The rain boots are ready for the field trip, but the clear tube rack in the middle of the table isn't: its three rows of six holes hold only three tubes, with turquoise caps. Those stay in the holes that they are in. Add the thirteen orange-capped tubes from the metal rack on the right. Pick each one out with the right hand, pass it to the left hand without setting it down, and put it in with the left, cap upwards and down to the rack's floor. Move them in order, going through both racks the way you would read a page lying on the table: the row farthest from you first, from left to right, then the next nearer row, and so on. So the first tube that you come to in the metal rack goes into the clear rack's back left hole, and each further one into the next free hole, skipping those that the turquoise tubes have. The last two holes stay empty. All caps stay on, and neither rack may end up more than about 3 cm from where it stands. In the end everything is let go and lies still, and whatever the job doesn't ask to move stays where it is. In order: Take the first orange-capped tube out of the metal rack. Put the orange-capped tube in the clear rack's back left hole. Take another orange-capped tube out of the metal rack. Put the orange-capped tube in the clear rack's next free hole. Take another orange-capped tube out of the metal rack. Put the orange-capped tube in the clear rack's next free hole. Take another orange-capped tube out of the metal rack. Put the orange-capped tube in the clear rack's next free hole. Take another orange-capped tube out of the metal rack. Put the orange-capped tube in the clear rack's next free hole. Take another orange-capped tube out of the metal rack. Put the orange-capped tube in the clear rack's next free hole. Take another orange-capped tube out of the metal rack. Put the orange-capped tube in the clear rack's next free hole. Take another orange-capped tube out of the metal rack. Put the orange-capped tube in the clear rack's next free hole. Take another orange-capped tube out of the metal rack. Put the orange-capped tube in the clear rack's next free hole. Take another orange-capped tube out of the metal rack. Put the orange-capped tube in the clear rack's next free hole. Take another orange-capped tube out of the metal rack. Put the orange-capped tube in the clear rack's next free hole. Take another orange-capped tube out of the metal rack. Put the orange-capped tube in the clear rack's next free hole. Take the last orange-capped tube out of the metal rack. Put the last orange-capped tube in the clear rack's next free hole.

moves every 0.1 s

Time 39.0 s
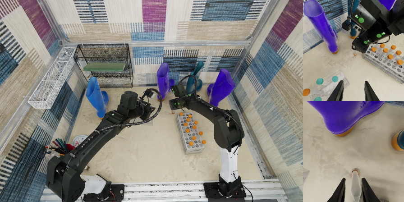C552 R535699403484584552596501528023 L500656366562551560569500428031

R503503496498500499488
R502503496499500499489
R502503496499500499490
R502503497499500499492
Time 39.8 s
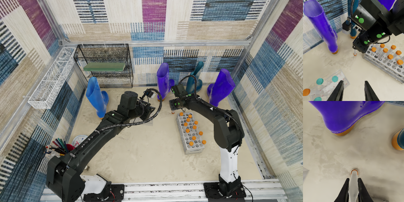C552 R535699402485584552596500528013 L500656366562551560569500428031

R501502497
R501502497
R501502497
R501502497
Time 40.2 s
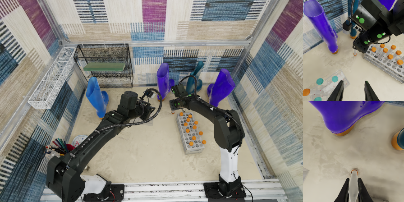C552 R535699402485584552596500528013 L500656366562551560569500428031

R500502498
R501502498
R501502498
R501502498
R501502498
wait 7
R501489497498500499500 L500501500495499495507
R503477494497500498500 L499501500490497490507
R504453489498501499500 L497502501483494484500
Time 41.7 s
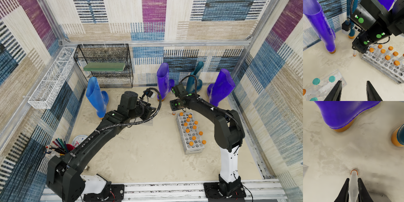C552 R537699399487587547596499528013 L501656365564551557570493429037

R503429488503502501500 L493502503479491480500
R489420500515507510500 L491501504476490478500
R476418511525512519500 L492500503474490477500
R464433516530516525500 L492500502473490477500
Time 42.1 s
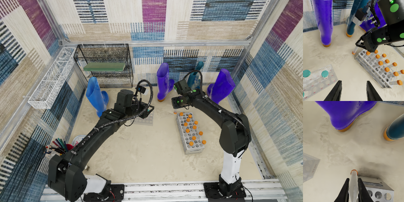C552 R536685394485585550597504523013 L498657367568550553572464441037

R459451517530518528500 L492498501473490476500
R459457518529519532500 L491496501473490476500
R461450518531519535500 L491495500472491477500
R463438516532519539500 L492495501472491477500
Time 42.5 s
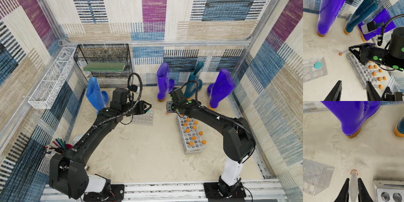C552 R527688391479575562598520510013 L495657368573548549567436462037

R465428513533518541500 L492494501471491477500
R468424509532517544500 L496492501472491477500
R472424504530516545500 L500490502472491478500
R477425499528515546500 L503490503471491478500
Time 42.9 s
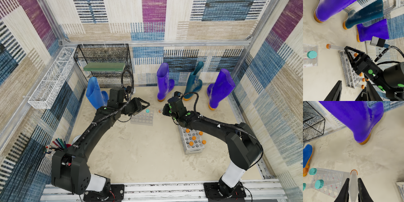C552 R520683387470556577589546502013 L494658369578545543554417490037

R479424495526514547500 L504489506471491478500
R484423491525512549500 L503489507471491479500
R488422487524511550500 L502488507472491479500
R494423483522510550500 L502487506476492482500
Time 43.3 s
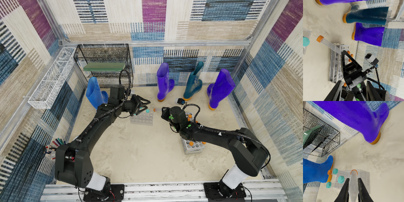C552 R517678380462537585570571500013 L495657371582542538537409520037

R497422480521509551500 L501487506480493485500
R502423477520507551500 L500488506486495489500
R506426475518506551500 L499489506490496492500
R508431477516505546500 L498490504494498495500
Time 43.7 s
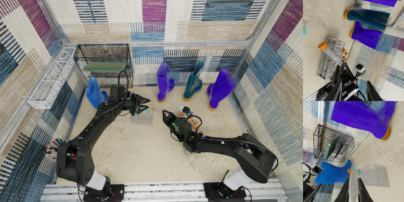C552 R517673371458517589543590503013 L496657372584540536527411536037

R509435480515504542500 L498490503498499497500
R507440486514503534500 L498490503
R507447490512503528500 L498492502
R504451495511502522500 L497492503
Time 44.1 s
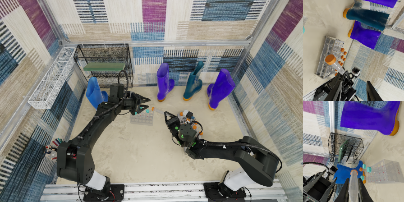C552 R519668366457505590524597506013 L496655372585539535526411537037

R503454497510502518500 L498494502
R502457499510502516500 L499496501
R502459499510502514500
R502460499510502513500
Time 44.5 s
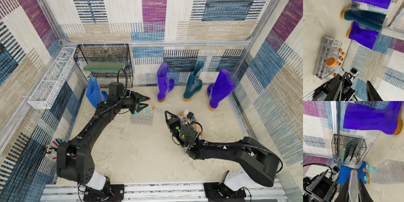C552 R519666366458502591520598507013 L496654373585538536525410536037

R502462499509502512500 L500502499
R501465499508501511500 L500502499
R501470500507501510500
R500477500506501507500
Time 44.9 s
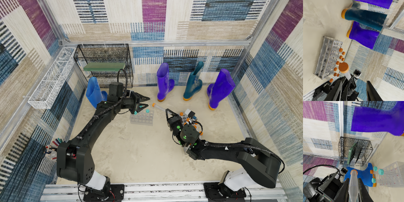C552 R520660365459494591513598512013 L496654373585538536525410537037

R499485501504500505500
R498492500
R498498500
hold
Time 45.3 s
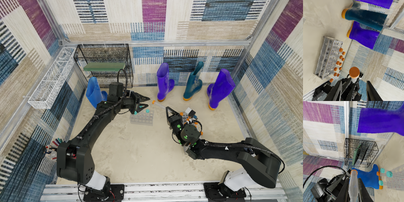C552 R520656365460489591509598516013 L496654373585539536525411537037

R499503500
R499503500
R499503500
R499503501
R499503501
R499503501
R500503501
R500504500
R500503500
R500503500
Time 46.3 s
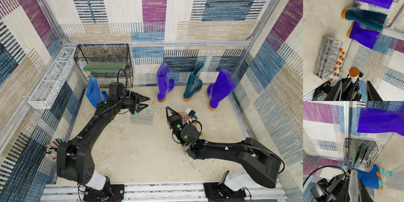C552 R519657365460489591509598515013 L496654373585539536525411537037

R500502500
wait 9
L504503503
L508505505
L512507507
L514506509
